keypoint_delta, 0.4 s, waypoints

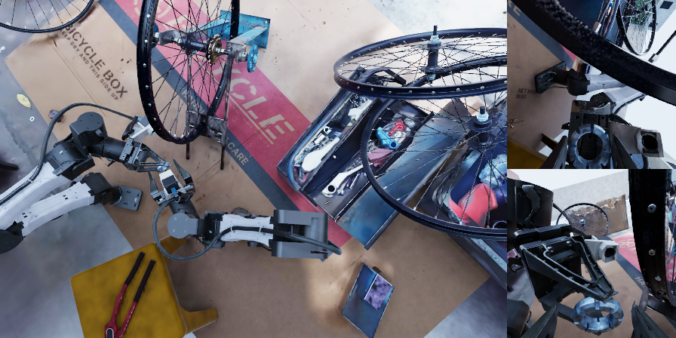R -331 786 153, -48 -2 88, 85 25 47, 65. L -336 781 165, 93 24 -28, 27 -96 7, 40. Camera 1013, -11 98 18, 99 11 0

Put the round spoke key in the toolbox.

R501499500507502503493498496 L500500500489538497511462503
